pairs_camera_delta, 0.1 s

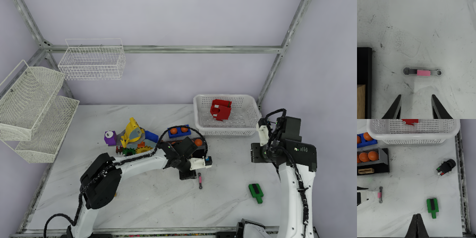R 289 124 715, -3 16 99, 100 0 3, 0. L 69 245 877, 46 52 71, 8 78 -62, 38. Camera 891, 1 -65 -76

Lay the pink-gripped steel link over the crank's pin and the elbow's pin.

R: position x=+3 y=+0 z=+3 rotation rx=-0.2 ry=+0.9 rz=+0.3 | L: position x=+9 y=+12 z=+1 rotation rx=-1.9 ry=+3.1 rz=+1.3 grip=+1
